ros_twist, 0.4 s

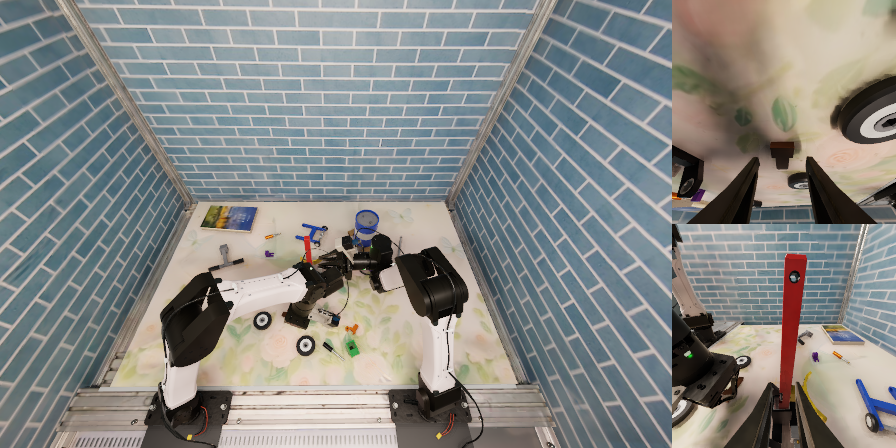R 356 -27 127, -1 100 -1, 100 1 0, 24. L 224 49 26, 6 24 -97, -97 26 1, 47. Camera -53 -58 801, 64 -1 -77, -1 -100 1

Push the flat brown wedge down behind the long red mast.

right_twist: {linear: {x: 0.000, y: 0.000, z: 0.000}, angular: {x: 0.00, y: 0.00, z: 0.00}}
right_gripper: {position: 0.023}
left_twist: {linear: {x: 0.001, y: 0.001, z: -0.012}, angular: {x: 0.00, y: 0.00, z: 0.00}}
left_gripper: {position: 0.047}
